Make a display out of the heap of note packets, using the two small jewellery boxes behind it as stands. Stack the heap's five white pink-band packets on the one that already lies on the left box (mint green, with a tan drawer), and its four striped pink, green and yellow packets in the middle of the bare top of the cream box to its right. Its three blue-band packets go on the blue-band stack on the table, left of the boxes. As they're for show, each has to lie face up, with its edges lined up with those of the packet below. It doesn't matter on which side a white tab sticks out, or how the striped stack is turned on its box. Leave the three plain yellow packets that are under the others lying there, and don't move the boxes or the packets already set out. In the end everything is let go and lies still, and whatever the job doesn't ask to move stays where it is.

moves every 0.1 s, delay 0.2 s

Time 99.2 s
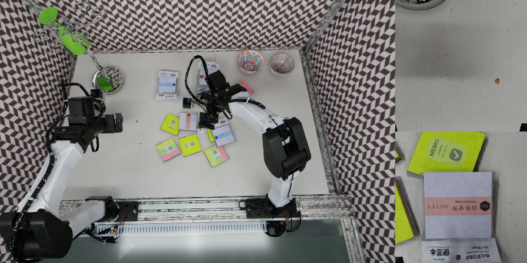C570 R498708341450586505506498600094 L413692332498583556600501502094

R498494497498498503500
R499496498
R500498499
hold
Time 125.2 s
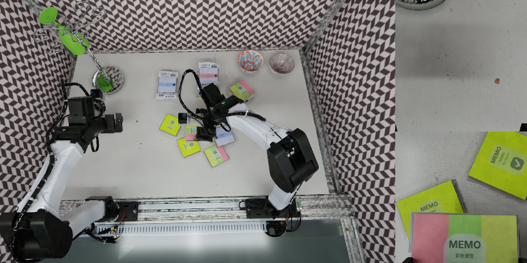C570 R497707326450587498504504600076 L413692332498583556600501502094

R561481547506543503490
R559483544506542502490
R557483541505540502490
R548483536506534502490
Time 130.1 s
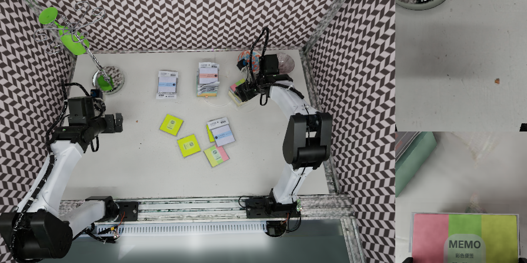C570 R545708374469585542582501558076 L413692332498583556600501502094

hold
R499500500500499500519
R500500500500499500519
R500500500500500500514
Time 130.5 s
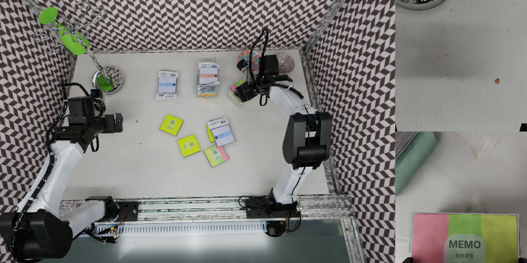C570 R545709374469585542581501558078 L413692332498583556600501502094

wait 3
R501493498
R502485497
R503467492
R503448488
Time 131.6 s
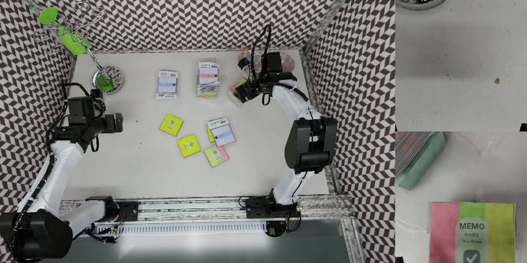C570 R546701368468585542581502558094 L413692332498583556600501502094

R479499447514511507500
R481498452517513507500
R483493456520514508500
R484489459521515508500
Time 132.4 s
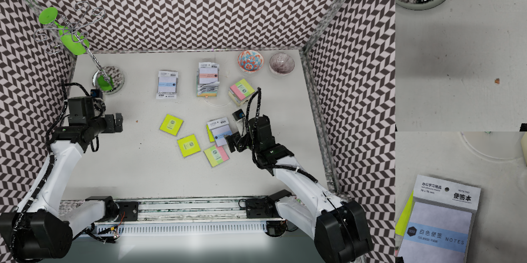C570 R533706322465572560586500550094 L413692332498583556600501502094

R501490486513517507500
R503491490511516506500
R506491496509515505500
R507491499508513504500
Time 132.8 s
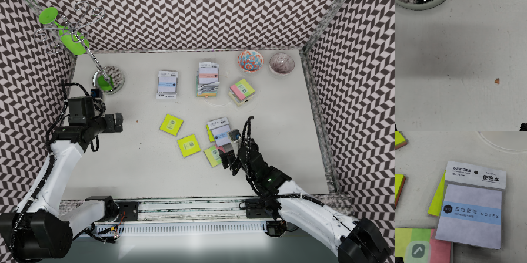C570 R529707310465564568589499546094 L413692332498583556600501502094

R508490504507511504500
R507490505505509503500
R506490506505507503500
R504490505505506503500
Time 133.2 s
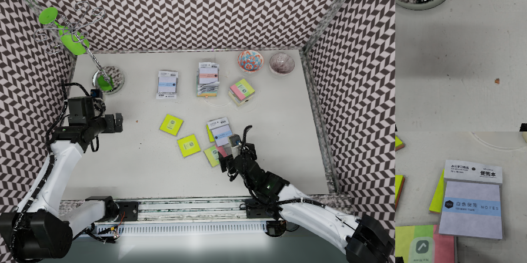C570 R529707307469560574592499540094 L413692332498583556600501502094

R503490505504505503500
R503491504504504503500
R502492504504503503500
R501494503503502502500
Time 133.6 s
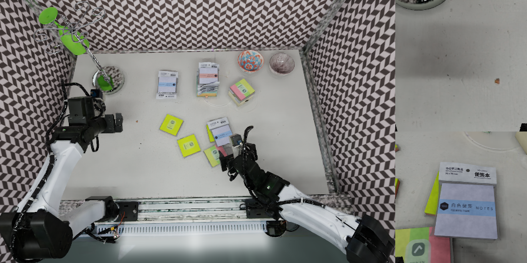C570 R530707308471559575593499537094 L413692332498583556600501502094

R501498501
hold
hold
hold
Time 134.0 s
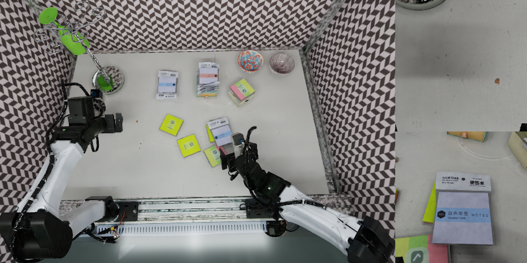C570 R530705309472556578594500534094 L413692332498583556600501502094

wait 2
R497502505
R496503511
R492507522499500500500
R488510530
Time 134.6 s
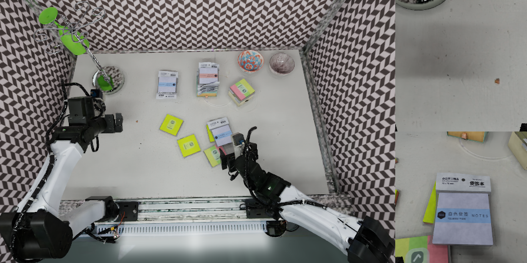C570 R530705309471555578594500534094 L413692332498583556600501502094

R483510535
R477503539504497505500
R477500535506497507500
R479502529507497507500
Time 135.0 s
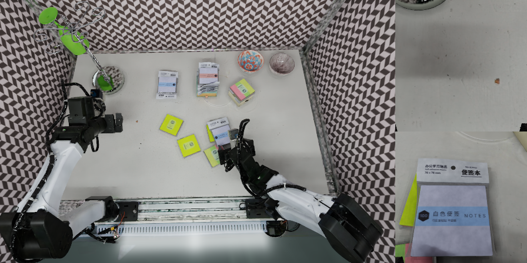C570 R530715315478563574595497531094 L413692332498583556600501502094

R484502520507497506500
R488502514506497505500
R491500510505498504500
R495503506504498503500
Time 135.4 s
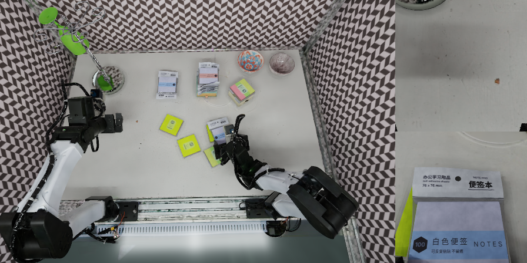C570 R526719322475561576595499531094 L413692332498583556600501502094

R497503504502498501500
R498502503
R498500503
R498501502
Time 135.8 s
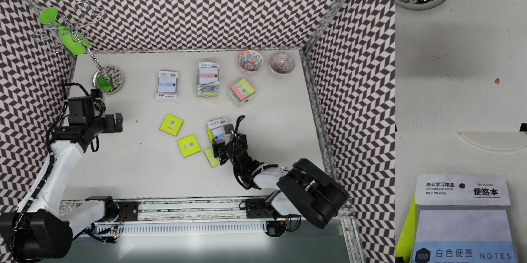C570 R525720323473557577595501532094 L413692332498583556600501502094

R499502501
R499503501
R500503501
R499502501
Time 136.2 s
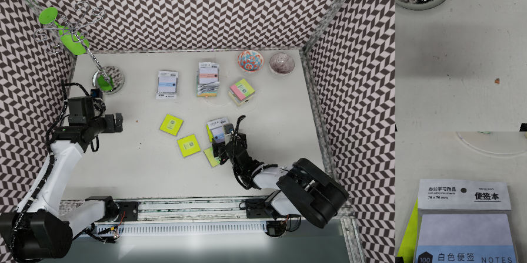C570 R524720323473556578595501532094 L413692332498583556600501502094

hold
R498499501
R499499501
R499499501
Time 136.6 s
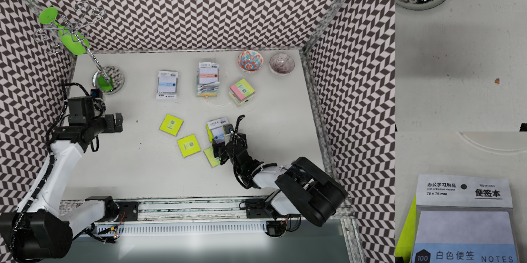C570 R524721323472557577594501533094 L413692332498583556600501502094

hold
hold
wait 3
R500498501500500500474
R500497501500500500474
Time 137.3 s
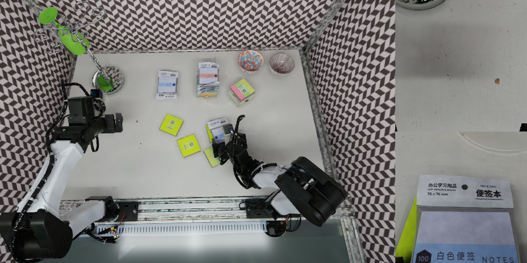C570 R524721323472557577594501534094 L413692332498583556600501502094

R500498500500500500485
R500498500500500500492
R500496500500500500492
R500494500500500500492
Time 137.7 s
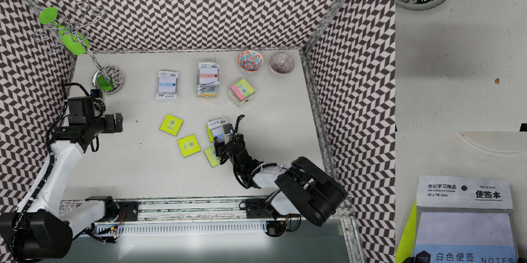C570 R524720324472557577594501534076 L413692332498583556600501502094

R500489500
R500485500
R499477500
R499473500
R484467506499503499490
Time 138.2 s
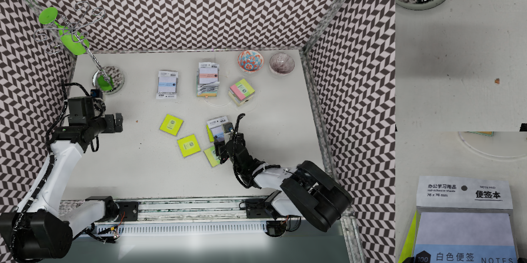C570 R524718324472557577594501534076 L413692332498583556600501502094

R469464512498506499490
R454475519497510498490
R450490522496513497490
R452506523495517496490
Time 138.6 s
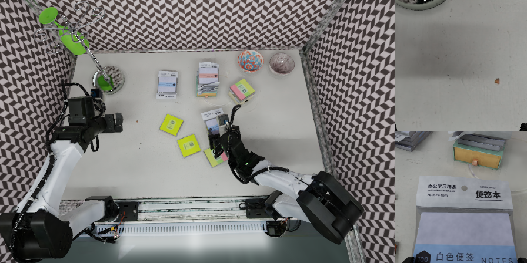C570 R515704328471553579594503533076 L413692332498583556600501502094

R453508524497519496490
R451502527499519498490
R450498528500519499490
R456499526500518498490
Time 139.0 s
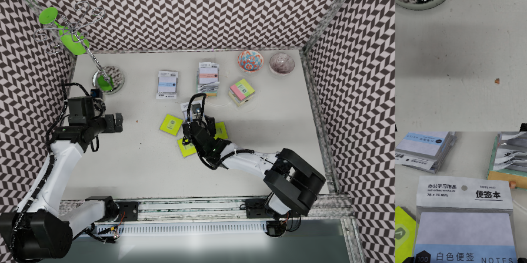C570 R492703337479557580597502524076 L413692332498583556600501502094

R463501521499517497490
R475504514499515495490
R484506509498513495490
R494507504498510494490
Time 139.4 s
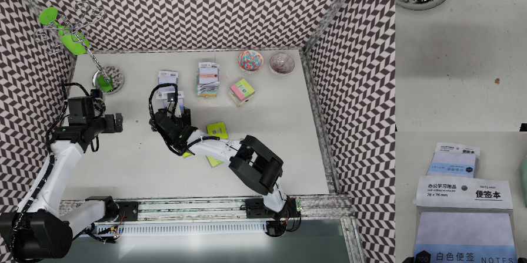C570 R472701347488555583599505511076 L413692332498583556600501502094

R499507501499508494490
R505506499499507494490
R507505497500505495490
R508503496500504496490
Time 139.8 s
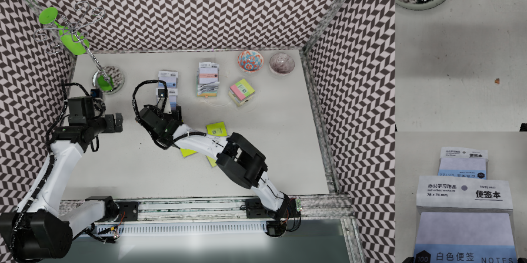C570 R466702350495556582600504504076 L413692332498583556600501502094

R507502496500503496490
R507502496501503496490
R506502497501503497490
R505501498501502498490
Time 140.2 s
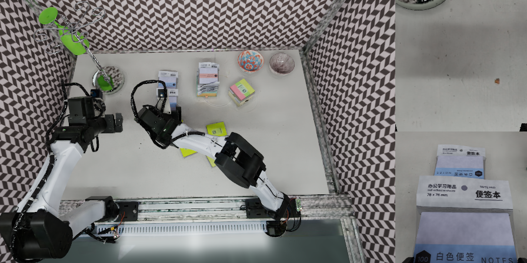C570 R466702350497557582600502502076 L413692332498583556600501502094

R504502498
R503502499
R502502499
R501503499
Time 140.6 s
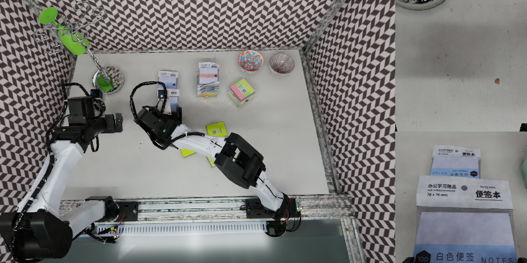C570 R467702349499556583600501500076 L413692332498583556600501502094

R501503499
R501503499
R500502499
hold
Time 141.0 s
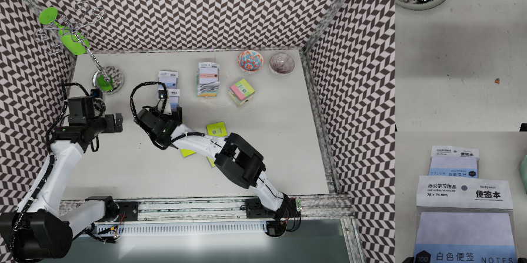C570 R468702349500556583600500500076 L413692332498583556600501502094

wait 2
R499499507
R498499514
R496498529500501500490
R493497542
R495496552
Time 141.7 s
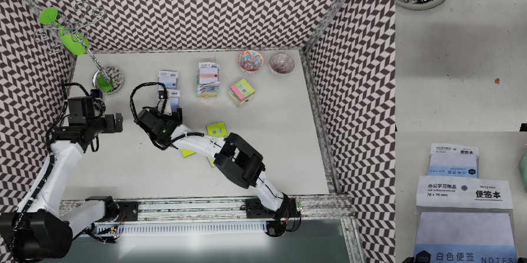C570 R467703350500556583600500500076 L413692332498583556600501502094

R497497553
R496499551
R493502548498497499490
R494510542498497498490
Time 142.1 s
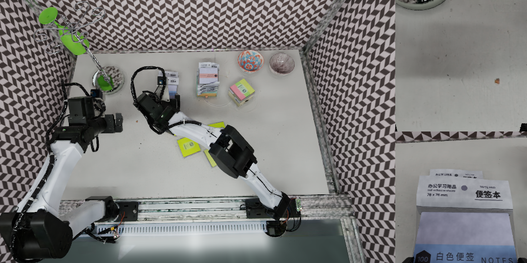C570 R465702363502555584600502496076 L413692332498583556600501502094

R495517537497497498490
R498523523497497497490
R499526512497497498490
R500520504497497498490
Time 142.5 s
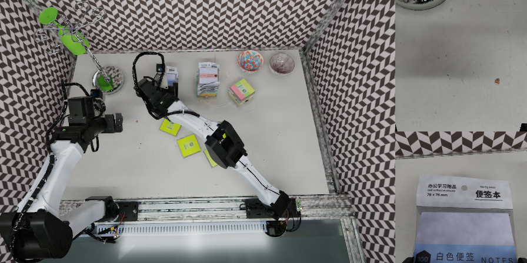C570 R463704378502554584600503495076 L413692332498583556600501502094

R498515503498497500490
R498511503499497501490
R498509503499497501490
R498507503
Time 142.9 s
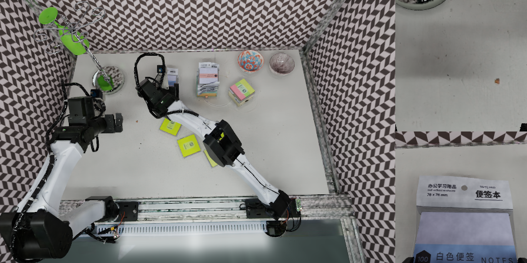C570 R463710380503556583600500496076 L413692332498583556600501502094

R497501505
R498501504
R498501504
R499501504
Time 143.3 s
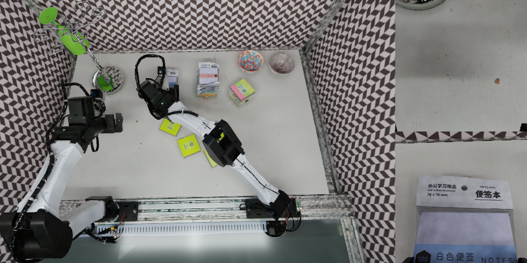C570 R463711380503556583600500497076 L413692332498583556600501502094

R500501503
R501501503
hold
hold
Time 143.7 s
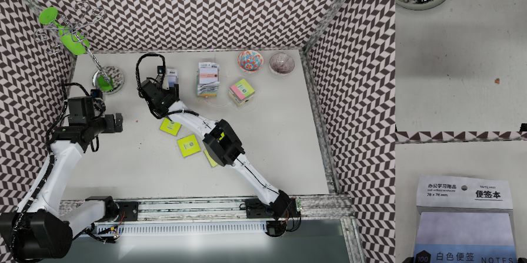C570 R463711381501556583600501498076 L413692332498583556600501502094

hold
hold
R499501499500500500519
R500501499500500500519
R500501499500500500514
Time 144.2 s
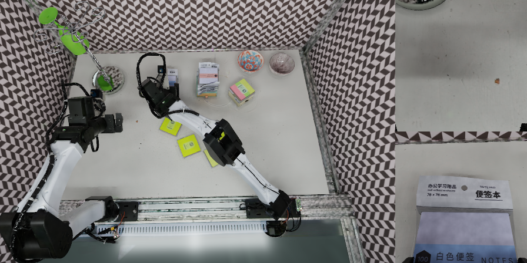C570 R463711381501556583600501499078 L413692332498583556600501502094

hold
hold
hold
R500493497
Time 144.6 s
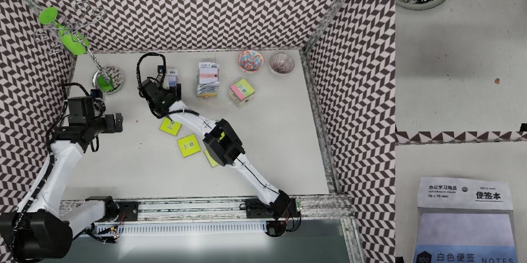C570 R463712381500556583600501499094 L413692332498583556600501502094

R499484495
R499465490
R500445486
R506432475
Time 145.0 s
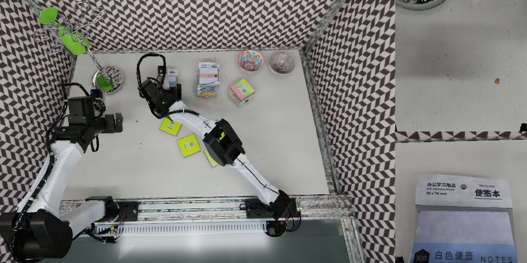C570 R463713381501557582600500499094 L413692332498583556600501502094

R511421464503500503500
R520431455502498504500
R525449455502497505500
R530473454499495505500
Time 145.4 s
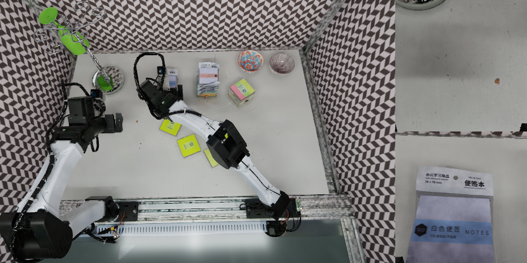C570 R466707375503560580600495500094 L413692332498583556600501502094

R530488453497493506500
R530493447495490506500
R529489442494488507500
R529486439494486508500
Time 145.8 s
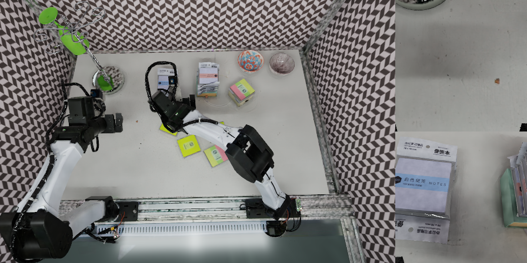C570 R480701356501565576600493505094 L413692332498583556600501502094

R530487437494484508500
R532492436493484506500
R532497435492484504500
R532500434491483503500
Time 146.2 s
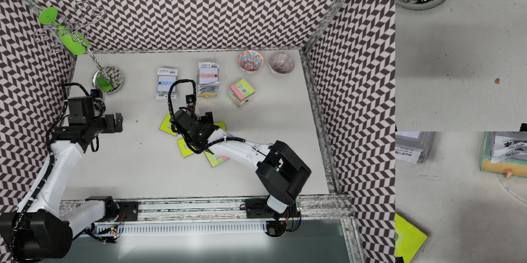C570 R493703338492572569599495516094 L413692332498583556600501502094

R534503432490483502500
R535505435490484500500
R534507437490485498500
R529508446491487497500
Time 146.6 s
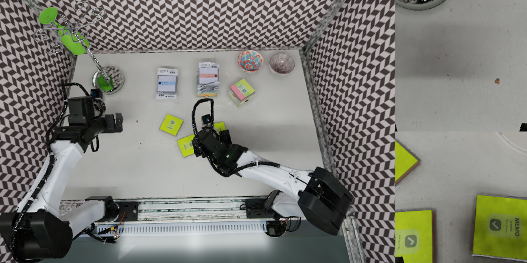C570 R509705315481578559595499532094 L413692332498583556600501502094

R527508453491489497500
R521506465493492497500
R516505473495494497500
R509503483496496498500
